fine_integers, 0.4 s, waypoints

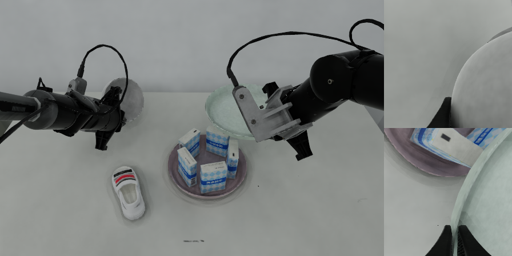R 400 -130 134, 41 17 -90, 83 35 44, 7. L 526 203 50, 67 -14 -72, 68 -25 69, 7. Camera 15 26 527, 71 0 -70, 0 -100 0
39986,-13024,13356,15678,23644,5424,700,52605,20341,5035,20189,14659,6688,653

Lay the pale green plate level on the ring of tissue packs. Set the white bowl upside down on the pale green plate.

36405,-8720,13529,14444,24743,5600,0,53195,21332,7135,22486,11418,10517,0
